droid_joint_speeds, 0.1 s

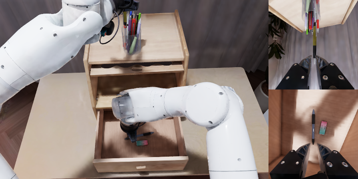R joints 17 -91 -46 -81 -112 -36 -34, 414 42 92, 8 2 -100, -97 -24 -8, 19. L joints -40 -58 13 -83 45 -29 -37, 625 41 620, 89 -29 -35, 31 95 -1, 8. Camera 9 -3 983, 58 2 -81, 0 -100 -3

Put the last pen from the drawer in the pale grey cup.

[-0.06, -0.02, -0.01, 0.03, 0.00, 0.00, 0.05, 0.78, 0.00, 0.00, 0.01, 0.00, 0.02, -0.01, 0.02, 1.00]
